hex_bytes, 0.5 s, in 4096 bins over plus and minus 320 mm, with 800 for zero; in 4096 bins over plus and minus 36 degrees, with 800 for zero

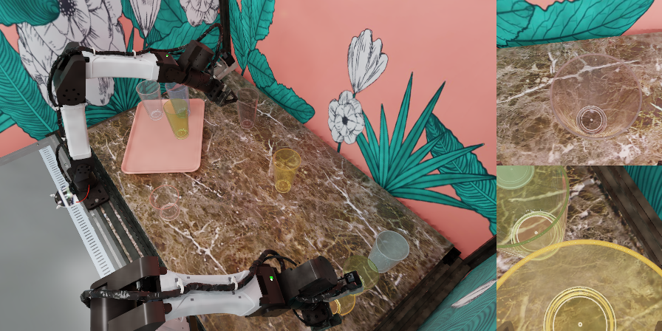R 190 776 226, 67 73 12, 19 -1 -98, 79. L -71 692 875, 63 66 42, 54 2 -84, 91. Camera 873, 0 78 63, 100 0 0

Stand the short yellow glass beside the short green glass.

7D080682B7F48058055257F88008448007FF7E7000
